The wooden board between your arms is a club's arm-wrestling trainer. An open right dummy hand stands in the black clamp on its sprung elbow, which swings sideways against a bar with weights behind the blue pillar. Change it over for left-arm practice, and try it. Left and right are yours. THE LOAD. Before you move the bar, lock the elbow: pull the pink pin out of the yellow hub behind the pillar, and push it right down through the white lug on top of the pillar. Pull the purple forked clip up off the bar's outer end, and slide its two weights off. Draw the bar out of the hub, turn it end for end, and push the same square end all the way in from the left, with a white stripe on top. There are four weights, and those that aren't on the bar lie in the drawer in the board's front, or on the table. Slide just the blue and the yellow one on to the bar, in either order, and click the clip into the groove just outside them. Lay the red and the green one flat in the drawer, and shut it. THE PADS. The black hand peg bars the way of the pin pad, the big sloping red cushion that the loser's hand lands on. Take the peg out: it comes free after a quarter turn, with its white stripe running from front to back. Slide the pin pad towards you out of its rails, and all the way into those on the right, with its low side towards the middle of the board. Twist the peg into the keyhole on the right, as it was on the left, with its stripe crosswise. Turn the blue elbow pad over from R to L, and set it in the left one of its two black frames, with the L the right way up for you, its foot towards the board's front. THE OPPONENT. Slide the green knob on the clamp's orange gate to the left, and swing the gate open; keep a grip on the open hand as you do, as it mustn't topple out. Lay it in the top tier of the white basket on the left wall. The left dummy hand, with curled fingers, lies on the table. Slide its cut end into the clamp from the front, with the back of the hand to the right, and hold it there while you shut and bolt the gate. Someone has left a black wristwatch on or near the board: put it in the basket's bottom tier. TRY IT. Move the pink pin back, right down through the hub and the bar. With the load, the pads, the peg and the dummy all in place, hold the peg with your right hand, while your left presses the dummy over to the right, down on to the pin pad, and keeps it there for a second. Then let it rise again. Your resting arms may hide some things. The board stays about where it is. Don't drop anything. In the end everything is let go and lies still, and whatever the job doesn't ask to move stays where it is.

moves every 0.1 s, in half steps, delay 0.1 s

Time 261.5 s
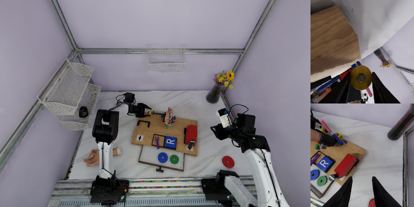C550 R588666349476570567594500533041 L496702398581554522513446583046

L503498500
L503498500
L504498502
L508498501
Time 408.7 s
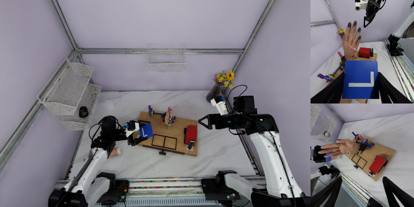C550 R566644345443569544582544537087 L492660337596517523521517404070

R554566516514506470500 L517564505502516534490
R557568516516508469500 L519568505501514536490
R559568519518508468500 L522572505500516538490
R554566516514508470500 L522562508501514533490
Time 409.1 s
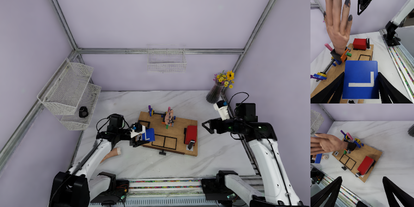C550 R576653347457571556589526537087 L496673337593536513508515401070

R557566516516508469500 L524566511501514536490
R560568520518506468500 L529570513502514537490
R555564517514506470500 L529560513501514533490
R534544514509504480500 L533564515499514534490
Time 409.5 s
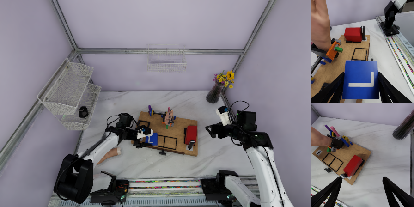C550 R585662348471570565594508533087 L500684337586552503497512401070

R513522510504500489500 L538564515499512534490
R505516506 L542560517500514531490
R501520502 L538556521500510528490
R500524497492498499500 L530548527500508523490
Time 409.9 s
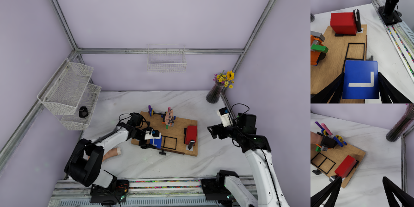C550 R588664350476568569595500532087 L506693338577564496488508401070

R500524497492498499500 L526538528501506517490
R499522496493500501500 L518528529502504512490
R499518496493500501500 L511520530502502506490
R499510496 L510514528
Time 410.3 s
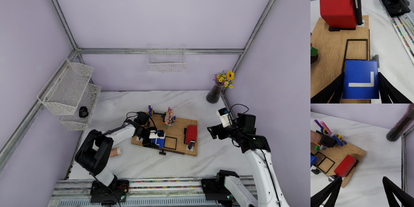C550 R588665350477569568594499533087 L510701341570571493484506401070

R499504498 L508508522
L509506524
L509504524
L510506528
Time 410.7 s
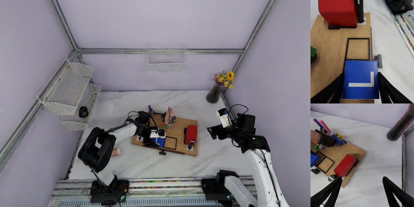C550 R588666350477570568594500533087 L511702343569572492484505401070

L510508528
L507508528
L506504523
L504502517
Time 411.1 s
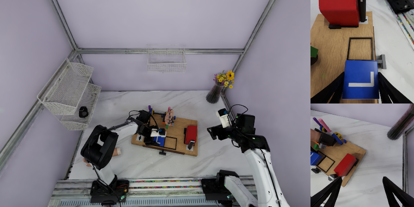C550 R588666349477570567594500533087 L511703345569572492483505402070

L504500515
L506500513
L506500513
L506500513
L504500512
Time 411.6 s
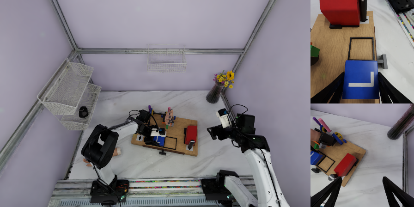C550 R588666349477571567594500533087 L512704346569572492483505402070

L502500506
L500500503
hold
hold
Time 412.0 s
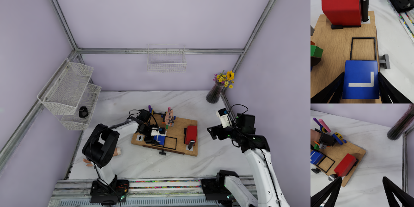C550 R588666349477570567594500533087 L512704347569572493483507402070

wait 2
L502504499
L502508499
L502512499
L500514497
L500512497
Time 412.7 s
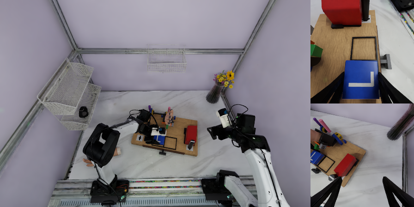C550 R588666349477570567594500533087 L512705348569572493483507402070

L498510494
L497508493
L497508493
L495508491
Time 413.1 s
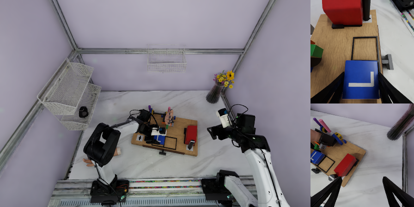C550 R588666349477570567594500533087 L512705348569572494483508402070

L495508491
L497508490
L498508491
L499504493
L498504494
L498504494
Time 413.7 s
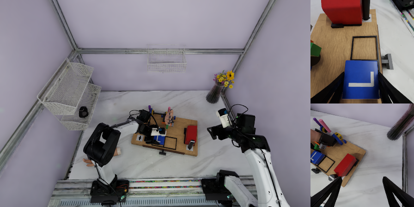C550 R588666349477570567594500533087 L512705348569572493483508402070

L498504494
L498504494
L499504496
L499504496
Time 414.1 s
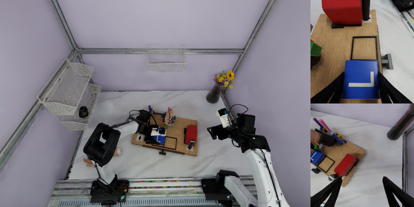C550 R588666349477570567594500533087 L512705348570571493483508402070

L497504497
L497504497
L497504497
L497504497
L492504493
L488504492
L484504487
L485504484
L485504484
L486506486497498505490
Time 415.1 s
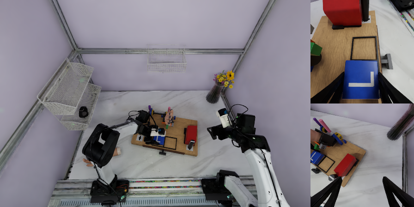C550 R588666349477570567594500533087 L512705348571570494483510402070

L488506489497498505490
L488506489495498507490
L490506490495498507490
L490506490495498507490
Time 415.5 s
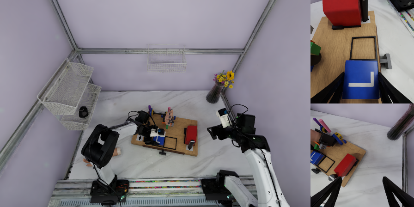C550 R588666349477570567594500533087 L511705347571570495483511402070

L490506490495498507490
L491506492495498507490
L493504495497498505490
L495504497
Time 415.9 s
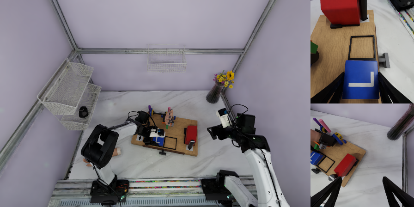C550 R588666349477570567594500533087 L511705346570571494483509402070

L496504498
L496504498
L496504498
L496502498
L496502498
L497502497
L497502497
L497502497
L497502497
L497502497
L497502497
hold
R475504507511488504500 L497502497497500500517
R450506515521474506500 L497502497497500500517
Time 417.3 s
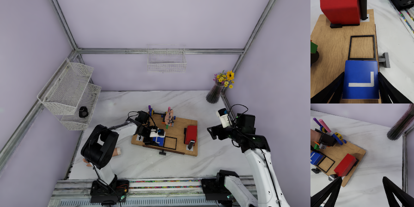C550 R588666349477570568594500533087 L511705346570571494483509402070

R428514520528464509500 L491482492497500500516
R417516521532458510500 L496450495502502493500
R415506525536456509495 L499438480506492488500
R415500528539456510495 L505432465508484481500
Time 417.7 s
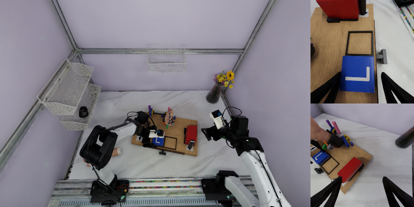C550 R579669352464563569588500547087 L508705345567574495485507401086

R415496528540454511495 L516448456511472473491
R415496528540454511500 L527468455509464470491
R413496527543454512500 L535486461505458468490
R412500525542454510500 L536496471500454469494
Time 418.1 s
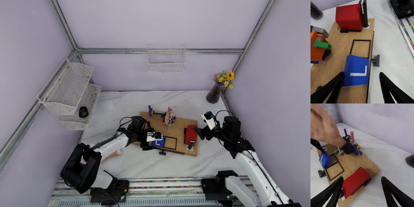C550 R567670356446548569577494564081 L507696339574566514500520402078

R412496522543452512500 L535498477496454467491
R415492522546454512500 L535498477495456465493
R415484520549452512494 L536498478497458464491
R415486515549452512494 L535498479497460464494
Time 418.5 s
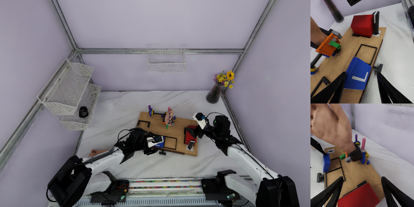C550 R554674361430536561562488578080 L510694337575553539529527408068

R415484512549452512495 L536498484497460464491
R415486507547454513500 L533498486498462463494
R419486504547454513500 L532494495500462462491
R420482506547454513500 L528492503503460462494
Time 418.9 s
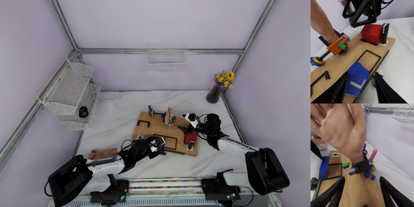C550 R541677365416523549544478587074 L513692336571539559553525419058

R443472503540466511500 L528490509504460463491
R468466498533478509500 L527488511505460462494
R488468489522488505500 L526450535518452452492
R494480489514492504500 L541390560535446433494
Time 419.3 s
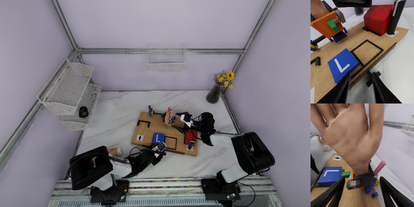C550 R533676367409514539533468589074 L513705333559546566564523427048

R495492491508494501500 L548372569540446426492
R497494493506496501500 L548370559536460430494
R498500494 L541374557534462431500
R498502494 L539382558533462432495
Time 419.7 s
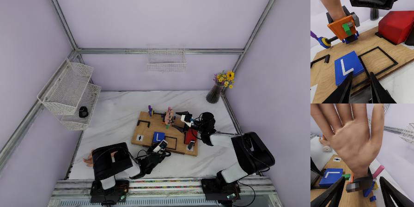C550 R533674366408510537531463588074 L515704340544533584582523448038

R499502496 L539396558532462435495
R499504496 L536406548529468440500
R500504497 L527408540527476445495
R500504497 L525412534524480447495
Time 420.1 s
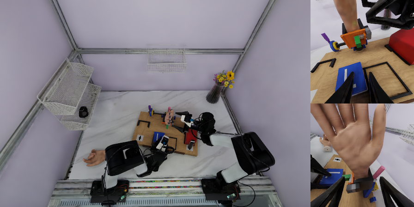C550 R532673366407510536531463588074 L518700348531520593592518466032

L525418531522484451500
R502504499 L526426528520488455500
L524430527519490456500
L521434526520490458500
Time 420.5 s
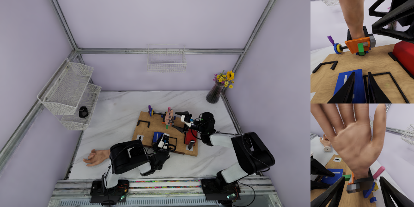C550 R532673366407510536530463588074 L519698351524514596596514474029

L521434529520490458500
L519436523518492459500
L518436516518496462500
L517436512517500463500
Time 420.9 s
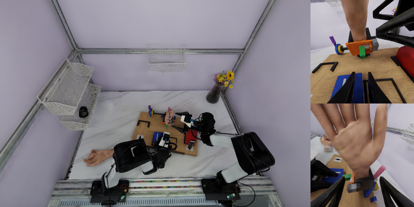C550 R532674365407510536530463588074 L520697353520512597597511479029

L519440510515500465500
L520440509516502466500
L520440509516502466500
L516444507515502467500
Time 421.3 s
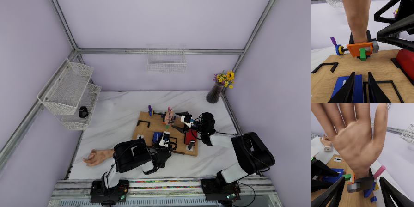C550 R532674365407510536530463588074 L520696354519510598598509480029

L511452504511502473500
L507460502510502477500
L507466502508502481500
L506472501507502484500
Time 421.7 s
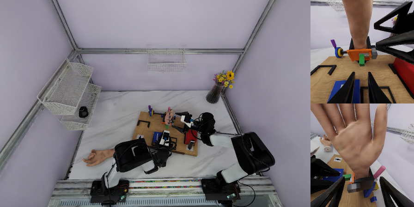C550 R532674365407510536530463588074 L521692355519506598598503481029

L503478500506502488500
L502486499504502492500
L502494499
hold
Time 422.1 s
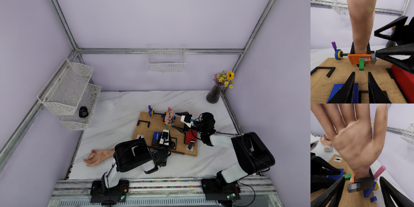C550 R532674365407510536530463588074 L522689355520502598598497480029

hold
hold
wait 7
L473498486488498504509
L447492473479498506509
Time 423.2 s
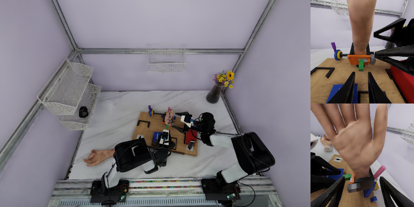C550 R532674365407510536530463588074 L522689355520502598598497480030

L443482471478498505506
L445478470474496500511
L445500467465496505510
L440524464454496514516
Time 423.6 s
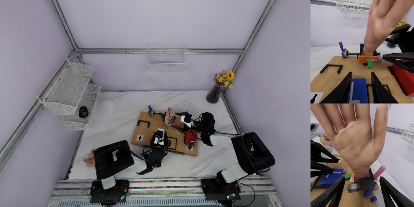C550 R532674365407510536530463588074 L513684351520511597598495481045

L441534463450496518512
L455550467447496520518
L469556471445496521512
L485560479445494519517
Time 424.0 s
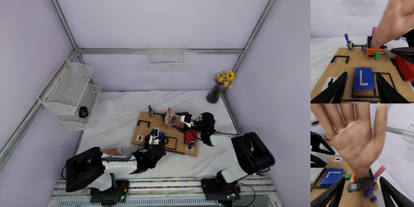C550 R532674365407510536530463588074 L506685346518533593598496483067

L493558482449494516511
L494542487462494510506
L498540488469494510512
L502532493478494508512
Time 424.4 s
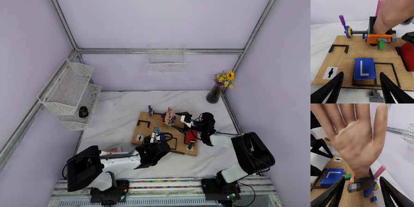C550 R532674365407510536530463588074 L507692345514552584599498484080

L512522498483496504506
L513512503486496501500
L511506504490496500500
L512504506490494500500
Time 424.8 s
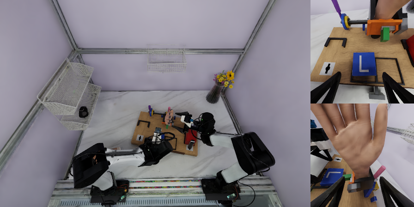C550 R532674365407510536530463588074 L508698344511562577599501485092

L513506503490496500500
L511504504493496501500
L505500503496496501500
L503496503
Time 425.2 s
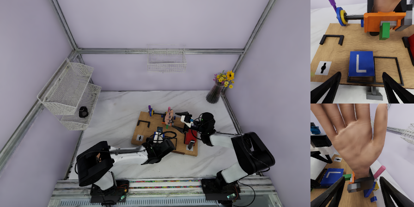C550 R532674365407510536530463588074 L510699344510566574599501485092

L501492504
L502490506
L502488506
L502488506
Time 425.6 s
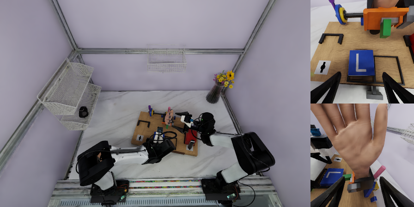C550 R532674365407510536530463588074 L510700343510568573599502485092

L499490506
L498494504
L497496503
L497498503
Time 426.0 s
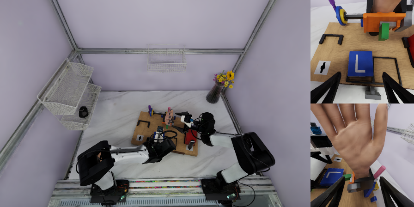C550 R532674365407510536530463588074 L510699344510567573599500486092

L497498503
L497498503
hold
hold
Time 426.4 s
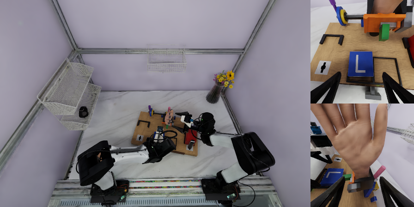C550 R532674365407510536530463588074 L510699344509567573599501487092

hold
hold
L500512513500500497500
L500522523
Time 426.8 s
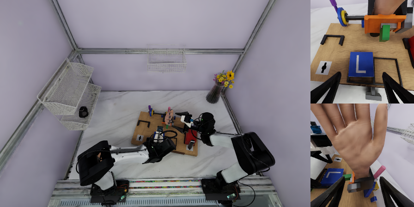C550 R532674365407510536530463588074 L510699344509567574599501487092

L503528529501502494500
L505524516499506496500
L509522508499508496500
L512520506496508495500
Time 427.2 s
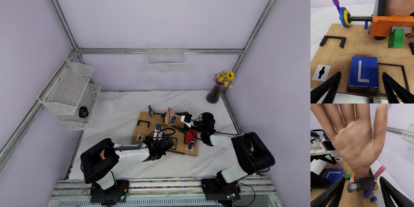C550 R532674365407510536530463588074 L509701349507566575600500491092

L511524507496508495500
L508526504496508498500
L508524504496510498500
L510524502496510498500
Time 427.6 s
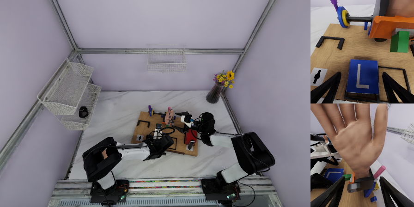C550 R532674365407510536530463588074 L509703351508565576600498491092

L509524505496508498500
L508520501496508498500
L507516497494508499500
L508512494496508498500
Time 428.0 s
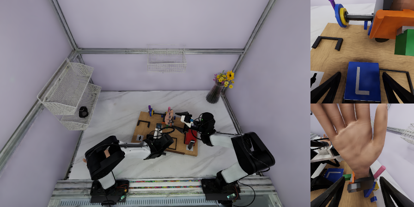C550 R532674365407510536530463588074 L510705353508565576600498490092

L507510492496508498500
L507510492496508498500
L507512492496508501500
L505510493497506500500
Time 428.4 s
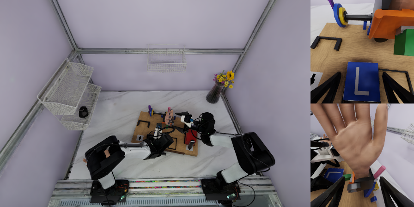C550 R532674365407510536530463588074 L510705353510565575599498489092

L503508495
L502506496
hold
hold
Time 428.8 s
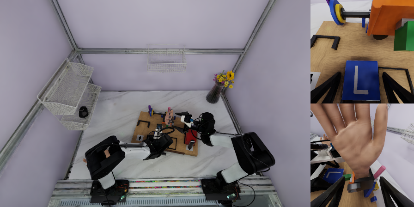C550 R532674365407510536530463588074 L510706352511566574599497487092

hold
L500500500498500501460
L499500498500500500460
L499500498500500500460
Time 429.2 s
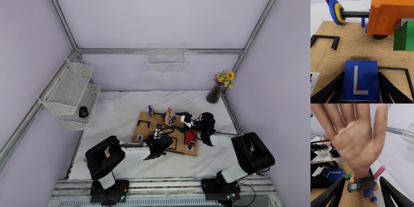C550 R532674365407510536530463588074 L511706352511566574599497487071

L499500498500500500460
L499500498500500500460
L499500498500500500460
hold
